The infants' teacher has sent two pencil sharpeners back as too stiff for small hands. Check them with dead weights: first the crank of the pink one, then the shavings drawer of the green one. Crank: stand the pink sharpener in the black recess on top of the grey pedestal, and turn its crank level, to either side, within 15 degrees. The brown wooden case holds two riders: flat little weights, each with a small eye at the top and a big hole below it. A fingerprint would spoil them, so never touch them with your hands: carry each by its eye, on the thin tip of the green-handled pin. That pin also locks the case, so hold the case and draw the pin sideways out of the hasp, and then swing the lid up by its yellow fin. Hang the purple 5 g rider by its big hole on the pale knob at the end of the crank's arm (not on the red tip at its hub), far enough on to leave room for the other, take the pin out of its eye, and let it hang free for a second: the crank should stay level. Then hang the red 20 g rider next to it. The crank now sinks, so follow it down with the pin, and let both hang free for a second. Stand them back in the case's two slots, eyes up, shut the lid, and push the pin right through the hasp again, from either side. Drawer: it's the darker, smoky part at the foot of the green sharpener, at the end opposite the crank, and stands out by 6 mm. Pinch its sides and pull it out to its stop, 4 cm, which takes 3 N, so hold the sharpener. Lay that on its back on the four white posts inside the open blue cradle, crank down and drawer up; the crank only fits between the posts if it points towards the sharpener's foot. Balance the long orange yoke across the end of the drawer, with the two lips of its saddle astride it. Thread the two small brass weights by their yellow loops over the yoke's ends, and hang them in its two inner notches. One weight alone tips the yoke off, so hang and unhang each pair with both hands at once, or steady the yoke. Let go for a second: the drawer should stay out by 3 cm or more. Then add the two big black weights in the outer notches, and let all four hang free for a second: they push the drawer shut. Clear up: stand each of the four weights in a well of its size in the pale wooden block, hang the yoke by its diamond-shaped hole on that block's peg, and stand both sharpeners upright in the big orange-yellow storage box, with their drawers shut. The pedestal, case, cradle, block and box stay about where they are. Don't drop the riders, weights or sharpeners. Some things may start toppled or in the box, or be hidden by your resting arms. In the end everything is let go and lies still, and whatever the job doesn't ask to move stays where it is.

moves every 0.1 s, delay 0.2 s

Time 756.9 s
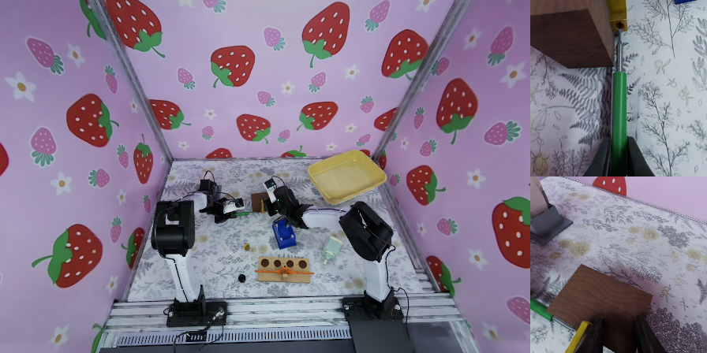C549 R503706397459555573586497550028 L464724381558580516507514401013

R501503499
R501502499
R501503499
R500502499
R501502499
R500502499
R501502499 L505499500
R501502499 L510499501
R500502499 L509499501
R501502499 L507499501
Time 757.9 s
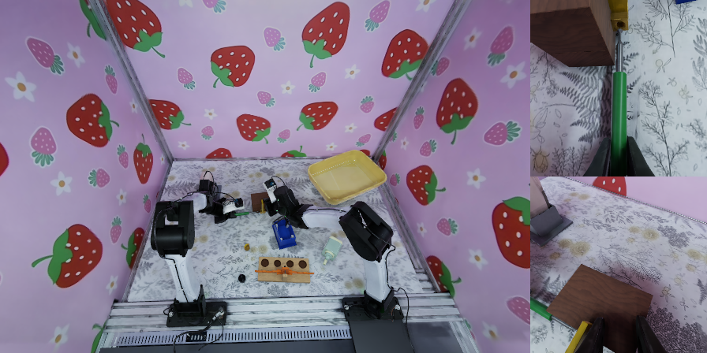C549 R503706397459555573586497550028 L464724381558580516508514401013

R500502499 L505500500
R500502499 L504500500
R500502499 L504500500
R501503499 L504500499
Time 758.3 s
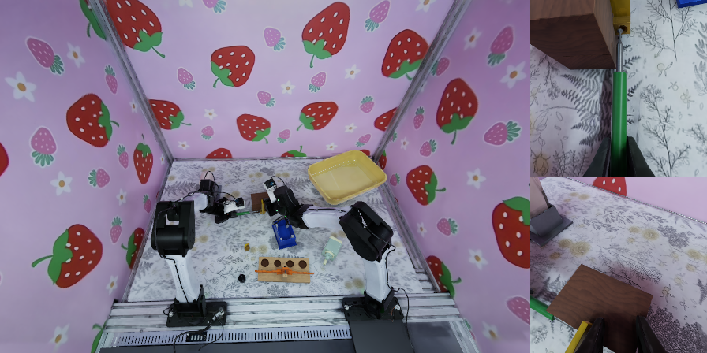C549 R503706397459555573586497550028 L465724381558580517509514401013

R501503499 L503500499
R500502499 L502500500
R500502499
R501502499
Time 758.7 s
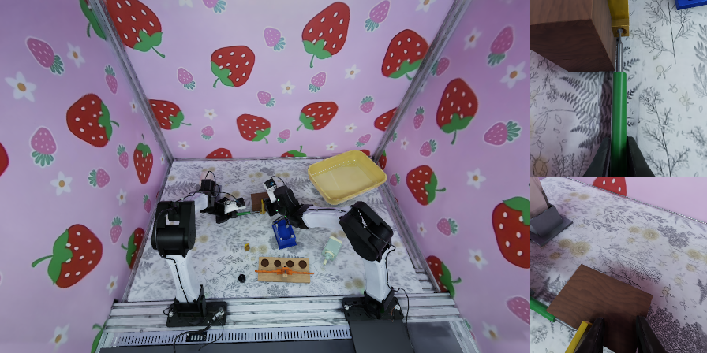C549 R503706397459555573586497550028 L465724381558580516509514401013

R501502499
R500502499
R501502499
R500502499 L502500501
R500502499 L504501501
R500502499 L508501502
R500502499 L510501503
R500502499 L511501504
R500502499 L511501505
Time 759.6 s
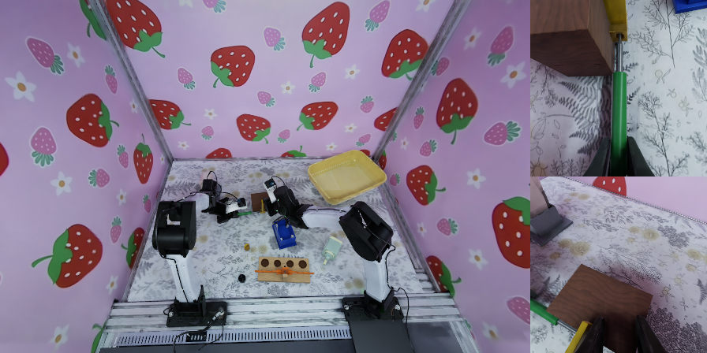C549 R503706397459555573586497550028 L467724381558580516508514401013

R500502499 L512501505
R500502499 L512501505
R500503499 L513500504
R500502499 L513500504
